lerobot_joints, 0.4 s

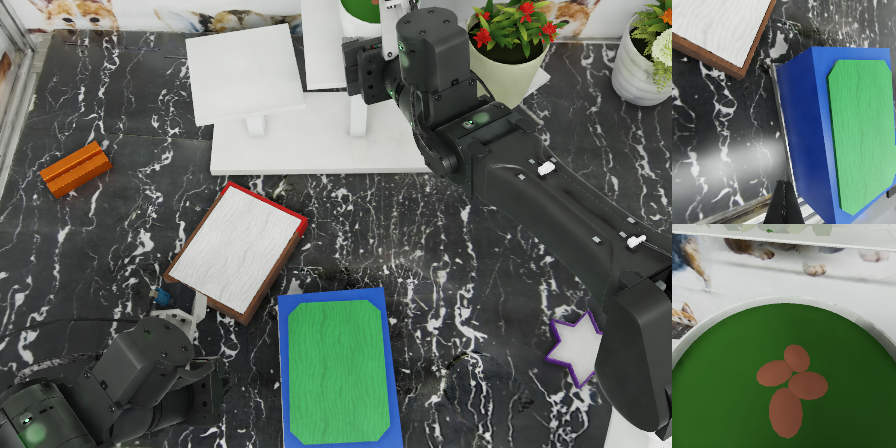R joints 30 111 93 -2 11 4, 527 -33 254, 89 29 -35, 31 -95 1, 79. L joints -48 41 31 -44 3 -49, 139 142 110, 36 -46 -81, -8 -88 46, 0. Camera -17 6 836, 44 1 -90, 2 -100 -1
{"right_j1.pos": 30.0, "right_j2.pos": 111.0, "right_j3.pos": 92.5, "right_j4.pos": -1.8, "right_j5.pos": 11.3, "right_j6.pos": 3.9, "right_grip.pos": 86, "left_j1.pos": -48.1, "left_j2.pos": 40.6, "left_j3.pos": 31.0, "left_j4.pos": -44.3, "left_j5.pos": 2.8, "left_j6.pos": -48.8, "left_grip.pos": 0}

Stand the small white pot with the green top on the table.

{"right_j1.pos": 31.2, "right_j2.pos": 97.5, "right_j3.pos": 80.9, "right_j4.pos": 3.1, "right_j5.pos": 14.9, "right_j6.pos": -1.2, "right_grip.pos": 71, "left_j1.pos": -48.1, "left_j2.pos": 40.6, "left_j3.pos": 31.0, "left_j4.pos": -44.3, "left_j5.pos": 2.8, "left_j6.pos": -48.8, "left_grip.pos": 0}
